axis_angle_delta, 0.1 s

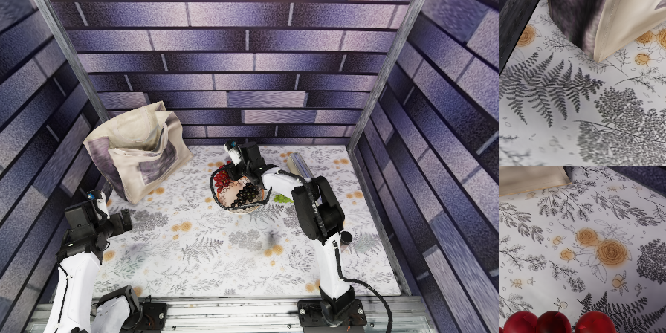R 502 17 133, 63 55 -55, 65 -76 -2, 50. L 255 400 150, 70 23 -68, 31 -95 0, 94. Camera -138 -38 870, 65 -2 -76, -2 -100 1

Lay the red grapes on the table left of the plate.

right position: -0.8 1.0 1.3; rotation: -0.73 0.48 0.49 3.9; gripper: 4.5
left position: 0.0 0.0 0.0
